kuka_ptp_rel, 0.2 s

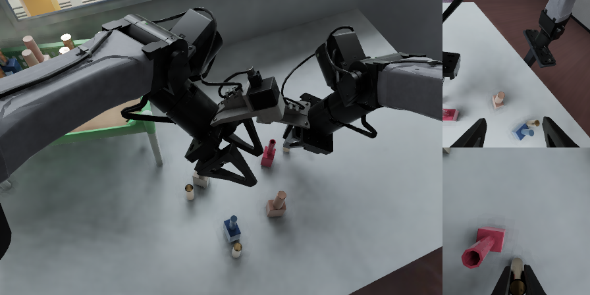R joints 13 109 71 -37 -20 -65, 368 -158 45, 14 40 -91, 98 -18 7, 16. L joints -37 118 101 -61 57 57, 256 -59 173, -43 -72 -55, -90 31 30, 63. Camera 24 13 627, 49 -5 -87, -6 -100 3

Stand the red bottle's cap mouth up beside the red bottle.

R: PTP_REL {A1 -0.12, A2 -0.24, A3 -0.37, A4 0.66, A5 -0.09, A6 0.17}
R: GRIP(0.0)
L: PTP_REL {A1 0.07, A2 -0.08, A3 -0.28, A4 -0.01, A5 0.30, A6 -0.06}
L: GRIP(63.8)
